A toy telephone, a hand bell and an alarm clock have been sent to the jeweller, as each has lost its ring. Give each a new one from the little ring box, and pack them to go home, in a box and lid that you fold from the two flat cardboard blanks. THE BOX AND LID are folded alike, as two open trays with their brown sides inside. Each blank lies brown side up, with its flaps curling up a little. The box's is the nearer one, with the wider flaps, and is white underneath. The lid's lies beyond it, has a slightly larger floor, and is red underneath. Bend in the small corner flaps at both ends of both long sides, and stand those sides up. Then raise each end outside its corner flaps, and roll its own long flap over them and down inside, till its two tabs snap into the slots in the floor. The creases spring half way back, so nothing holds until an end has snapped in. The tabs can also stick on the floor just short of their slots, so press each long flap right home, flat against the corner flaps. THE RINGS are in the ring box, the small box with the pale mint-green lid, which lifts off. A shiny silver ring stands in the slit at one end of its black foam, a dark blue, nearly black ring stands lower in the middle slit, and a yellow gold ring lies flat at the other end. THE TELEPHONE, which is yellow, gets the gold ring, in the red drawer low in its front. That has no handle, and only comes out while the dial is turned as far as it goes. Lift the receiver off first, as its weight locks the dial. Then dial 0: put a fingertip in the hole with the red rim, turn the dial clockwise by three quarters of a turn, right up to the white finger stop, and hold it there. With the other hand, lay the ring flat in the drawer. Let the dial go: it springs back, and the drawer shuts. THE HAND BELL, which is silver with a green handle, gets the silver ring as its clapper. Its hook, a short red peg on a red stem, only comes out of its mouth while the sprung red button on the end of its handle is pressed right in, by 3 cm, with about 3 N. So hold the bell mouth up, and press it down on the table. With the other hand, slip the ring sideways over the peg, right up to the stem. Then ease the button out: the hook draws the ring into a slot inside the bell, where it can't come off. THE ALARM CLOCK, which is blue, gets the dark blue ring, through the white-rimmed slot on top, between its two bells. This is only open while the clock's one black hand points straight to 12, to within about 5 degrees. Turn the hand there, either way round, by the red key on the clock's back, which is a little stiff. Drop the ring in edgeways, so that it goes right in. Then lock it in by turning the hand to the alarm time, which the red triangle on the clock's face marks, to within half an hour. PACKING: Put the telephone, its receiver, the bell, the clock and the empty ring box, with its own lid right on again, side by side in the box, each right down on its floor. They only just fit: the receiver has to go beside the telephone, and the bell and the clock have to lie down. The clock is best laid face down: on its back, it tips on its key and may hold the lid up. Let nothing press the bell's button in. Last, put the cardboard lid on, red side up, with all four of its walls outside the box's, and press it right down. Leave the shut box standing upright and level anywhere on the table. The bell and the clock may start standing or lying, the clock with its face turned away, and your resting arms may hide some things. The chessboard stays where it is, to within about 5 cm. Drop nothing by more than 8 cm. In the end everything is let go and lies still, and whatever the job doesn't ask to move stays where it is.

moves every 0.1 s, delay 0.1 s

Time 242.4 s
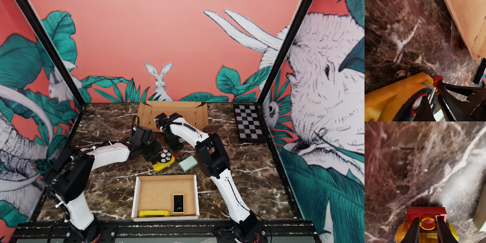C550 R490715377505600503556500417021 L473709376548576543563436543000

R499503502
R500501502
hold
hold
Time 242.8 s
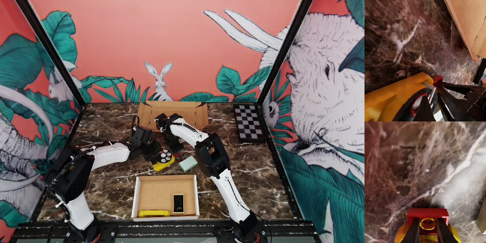C550 R489716377504600503556501417021 L473709376548576543563436543000

hold
R501501501501501499514
R501501501500501499508
hold
hold
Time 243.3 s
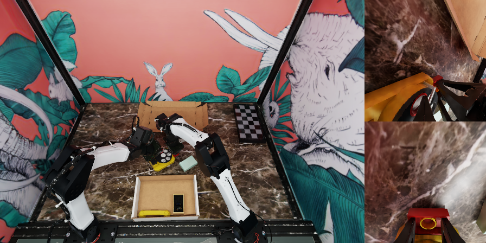C550 R489716378504600503555501417030 L473709376548576543563436543000

hold
hold
hold
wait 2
R502490502
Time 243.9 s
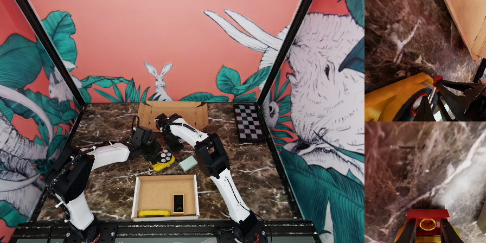C550 R489716377504600503555500416029 L473709376548576543563436543000

R503481502
R507468504
R512459505
R513468503
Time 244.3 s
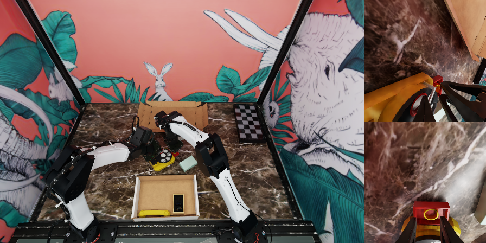C550 R489711379503600504555501416029 L473709376548576543563436543000

R512481499
R512495496498499498500
R508497496
R506497498
